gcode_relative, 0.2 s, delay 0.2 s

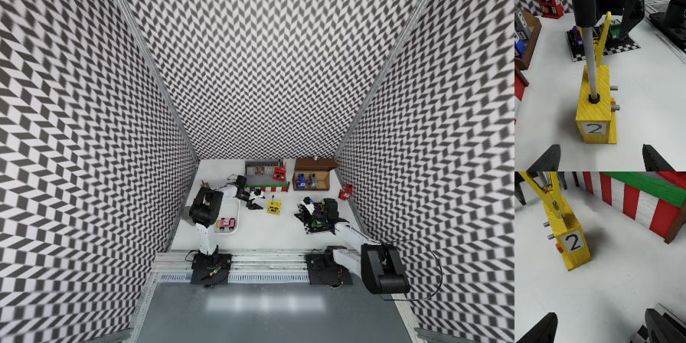R 252 -182 82, 49 70 -52, 79 -61 -8, 70. L 299 38 88, -18 -90 -41, -98 20 -1, 67. Camera -112 59 896, 63 1 -77, 0 -100 -1

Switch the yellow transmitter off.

T1 G91 G1 X8.3 Y14.2 Z-11.6 A0.0 B0.9 C3.7 S105.0
T2 G91 G1 X0.3 Y0.3 Z-0.4 A0.0 B0.0 C0.0 S66.2
